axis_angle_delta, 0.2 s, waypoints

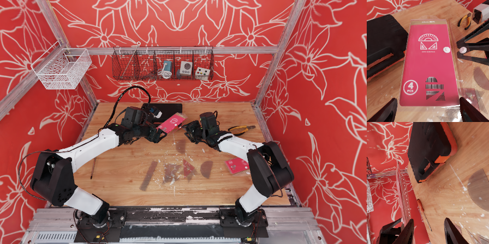R 368 -61 156, 58 65 -49, -34 -36 -87, 41. L 344 69 179, 51 -57 -64, -66 -74 14, 80. Camera -197 -51 848, 67 0 -74, -1 -100 0

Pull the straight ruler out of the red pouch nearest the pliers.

right position: 0.2 0.1 0.4; rotation: 0.33 -0.95 0.03 1.1; gripper: 4.2
left position: 0.0 0.0 0.0; gripper: 3.9
